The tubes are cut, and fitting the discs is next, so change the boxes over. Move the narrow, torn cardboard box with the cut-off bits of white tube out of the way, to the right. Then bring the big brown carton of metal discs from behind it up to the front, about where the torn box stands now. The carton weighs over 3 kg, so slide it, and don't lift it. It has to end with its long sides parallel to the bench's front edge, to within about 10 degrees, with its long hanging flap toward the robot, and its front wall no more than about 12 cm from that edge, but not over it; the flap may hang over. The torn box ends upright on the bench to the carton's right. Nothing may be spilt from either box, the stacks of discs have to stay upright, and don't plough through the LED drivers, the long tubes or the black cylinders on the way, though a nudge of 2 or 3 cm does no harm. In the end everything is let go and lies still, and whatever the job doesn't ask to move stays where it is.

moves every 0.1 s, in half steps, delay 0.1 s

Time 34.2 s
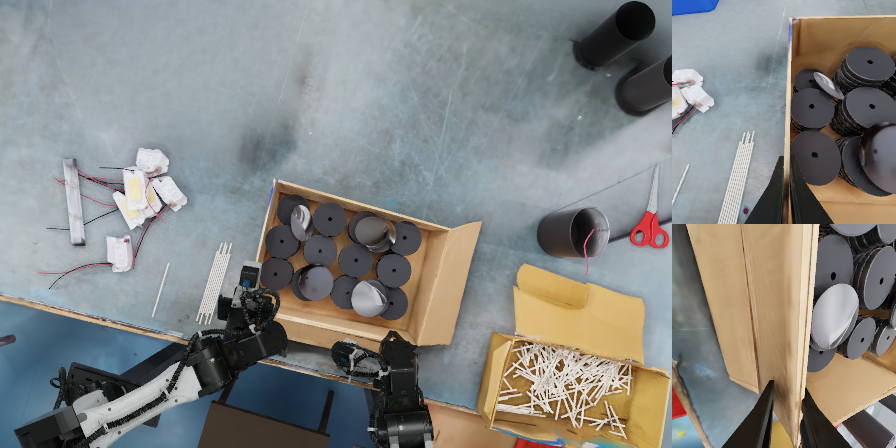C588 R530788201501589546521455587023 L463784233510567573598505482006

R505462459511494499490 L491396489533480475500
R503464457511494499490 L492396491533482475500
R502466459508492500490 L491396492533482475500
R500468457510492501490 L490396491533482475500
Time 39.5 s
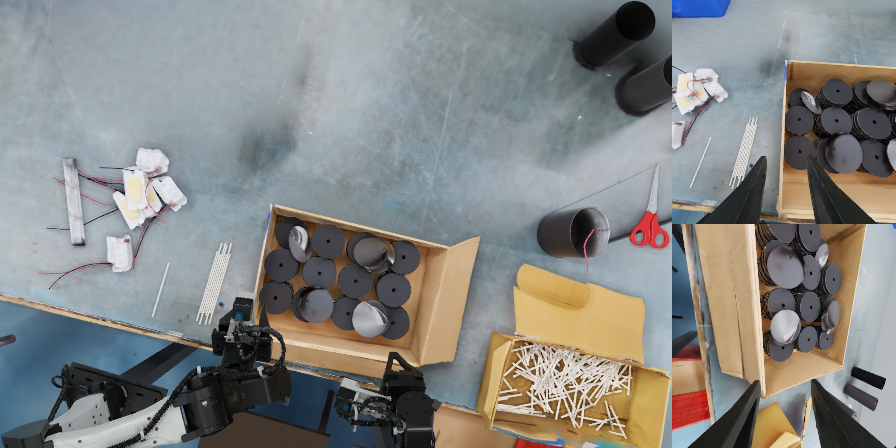C588 R527764193489580558517444581052 L464764221511568572599500485041

R530466478492512482500 L491440508506500505500
R531486480491514484500 L491458508506500505500
R531500480489514482500 L493470507506502505500
R530498484491514484500 L499472510506502502500
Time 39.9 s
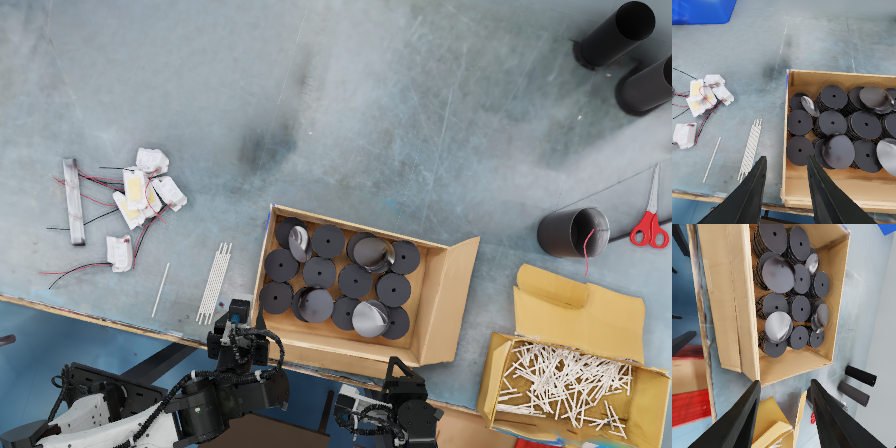C588 R527758192488580558516444581052 L463759220509569572599502485041

R530496487492514485500 L502470510507502501500
R532494488493514483500 L505470510508502500500
R529496491494514486500 L503472511508500500500
R525500493495512488500 L500480508507500501500
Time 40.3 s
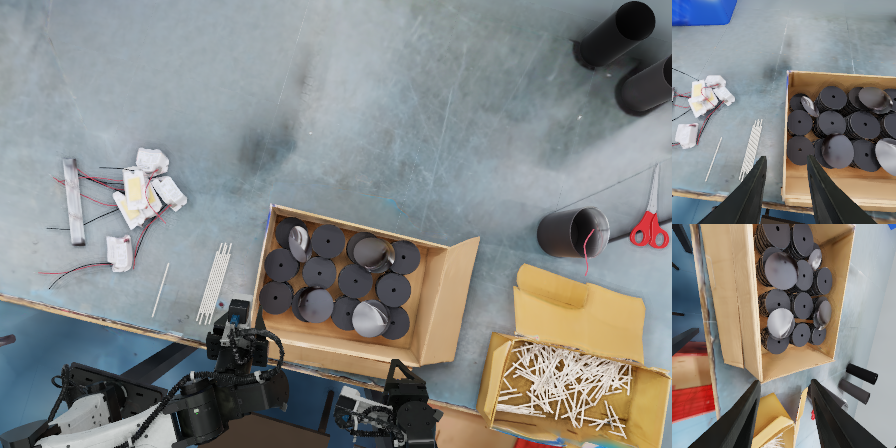C588 R528757191492581557516444581052 L464757221510569572599501485041

R520504496495508490500 L498486509506500502500
R513504498497506495500 L496492507506500502500
R507502501 L496496504
R503502503 L497496503
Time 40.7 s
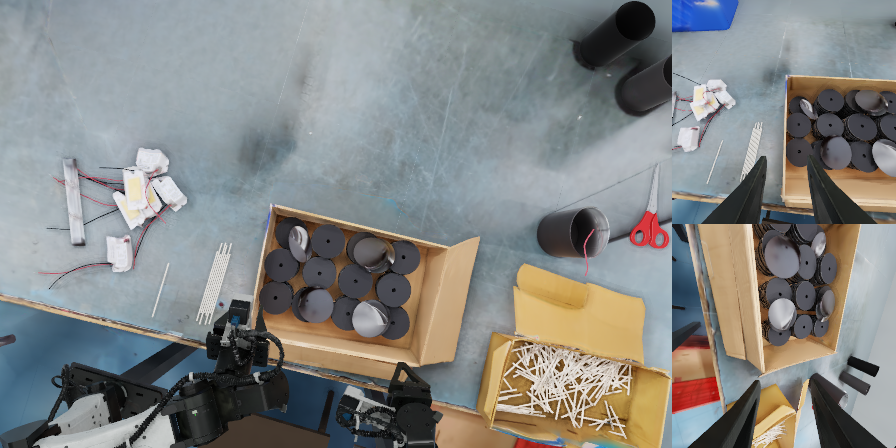C588 R530758190497583556517445582052 L464755221510568573599502484041

R500502503
R499500504
L500504500
L500506500
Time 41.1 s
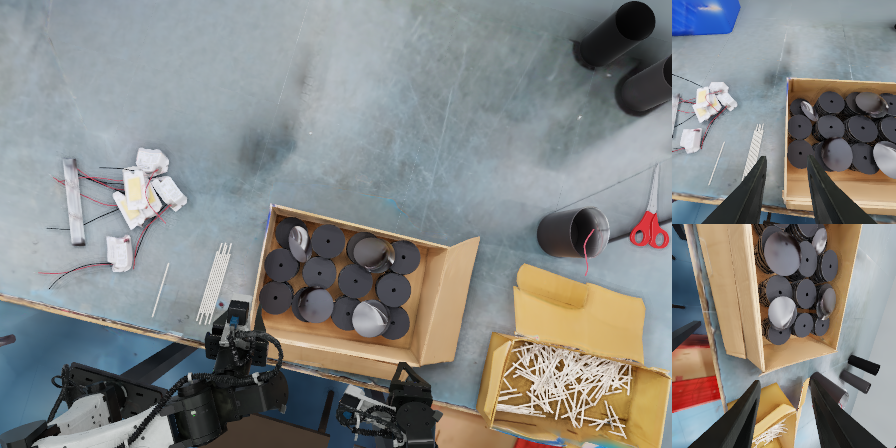C588 R530758190498583555518446582052 L463754222510567574599503484041

L499506499
L499506499
L499506499
L499504499
L499504499
L499504499
L499504499
L499504499
L499504499
L499504499
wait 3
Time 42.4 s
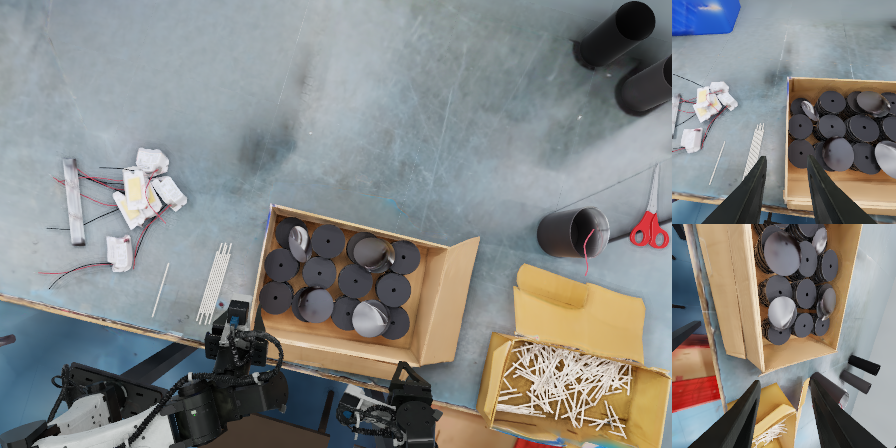C588 R530758190497583556518446582052 L463755221509567574599503484041

hold
hold
hold
hold
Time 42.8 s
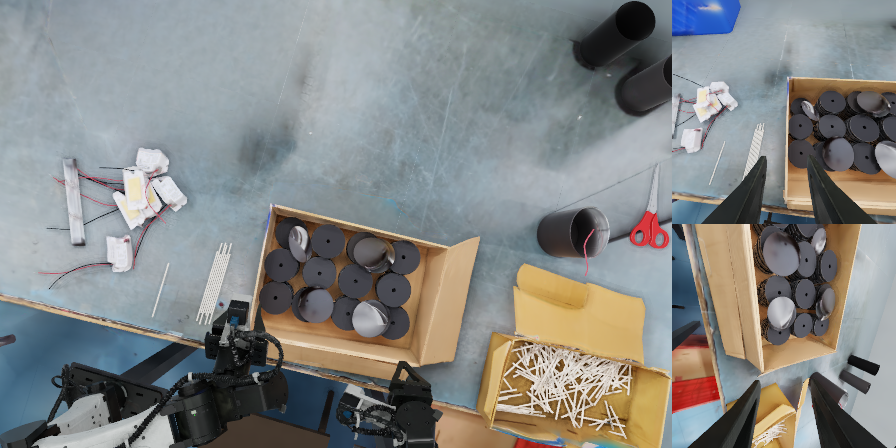C588 R530758190497583556518445582052 L463755221509567574599503484041

done
